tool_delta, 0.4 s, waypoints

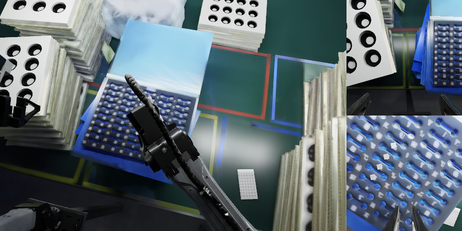R -43 615 168, -13 92 38, 94 -1 35, 19. L -380 488 213, 12 88 45, 97 -2 -23, 93. Camera 943, 0 93 35, 100 0 0

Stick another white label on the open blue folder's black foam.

R441638447473509556501 L500500500
